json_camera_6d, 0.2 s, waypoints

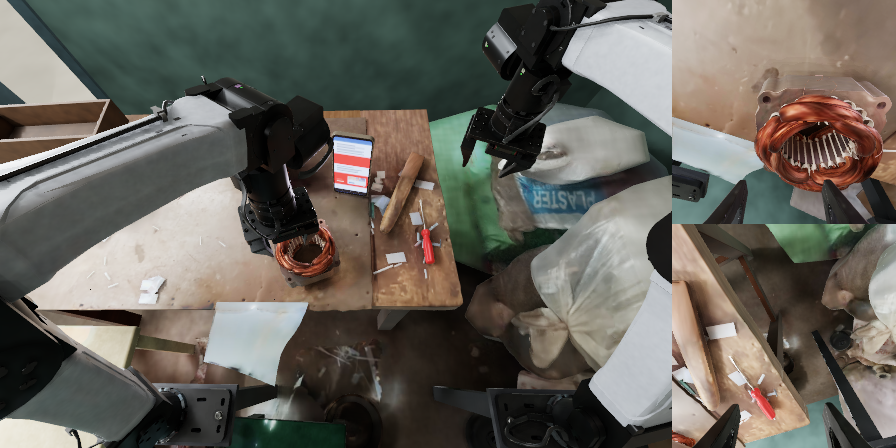R 264 -104 532, 4 45 89, 90 37 -23, 61. L -80 33 497, 4 57 82, 93 -31 17, 56. Camera 563, -4 -44 -90
{"right": {"position": [0.264, -0.104, 0.532], "rotation": [0.432, -0.811, 0.394, 0.901, 0.368, -0.231], "gripper": 0.061}, "left": {"position": [-0.080, 0.033, 0.497], "rotation": [-0.355, -0.758, 0.547, 0.934, -0.313, 0.173], "gripper": 0.056}}

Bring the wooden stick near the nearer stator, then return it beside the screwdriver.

{"right": {"position": [0.264, -0.104, 0.532], "rotation": [0.431, -0.812, 0.393, 0.901, 0.367, -0.230], "gripper": 0.062}, "left": {"position": [-0.100, 0.026, 0.438], "rotation": [-0.337, -0.815, 0.471, 0.941, -0.307, 0.141], "gripper": 0.056}}
